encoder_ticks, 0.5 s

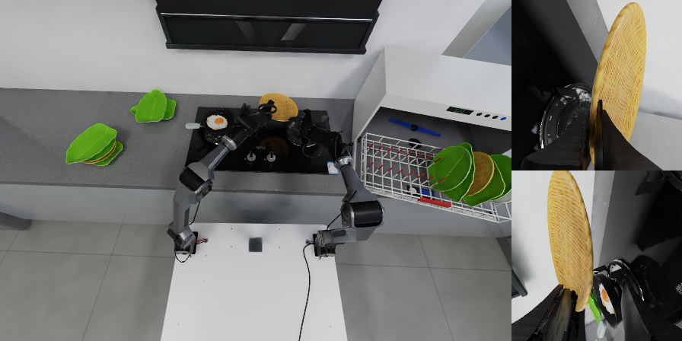R joints 6 84 -69 59 31 37, 423 -151 183, 75 52 -42, -46 -6 -89, 39. L joints -40 113 -116 12 42 -96, 464 -44 184, 73 -38 -57, 40 -44 80, 5. Camera -177 6 865, 48 0 -88, 1 -100 1
2121,3001,1263,2714,2397,2464,39,1596,3334,733,2187,2527,953,5

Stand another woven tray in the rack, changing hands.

2126,3040,1243,2756,2352,2421,40,1596,3334,733,2187,2527,953,0
